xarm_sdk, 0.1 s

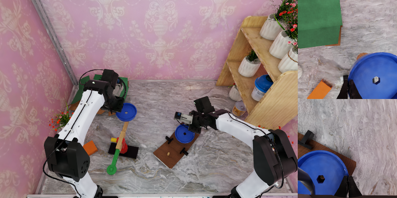R 358 -128 83, 37 36 -86, 92 -26 29, 4. L 374 226 205, 32 -8 -94, -24 -97 0, 4. Camera -117 69 891, 62 0 -78, 0 -100 0
right.set_servo_cartesian([358.0, -128.1, 83.5, 161.2, -25.1, 82.5])
right.set_gripper_position(32)
left.set_servo_cartesian([373.5, 225.6, 204.8, -179.9, -19.4, -14.2])
left.set_gripper_position(39)

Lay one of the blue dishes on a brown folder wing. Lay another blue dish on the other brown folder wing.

right.set_servo_cartesian([360.1, -132.2, 71.5, 161.3, -25.0, 82.4])
right.set_gripper_position(0)
left.set_servo_cartesian([373.6, 225.8, 204.8, -179.9, -19.4, -14.2])
left.set_gripper_position(0)
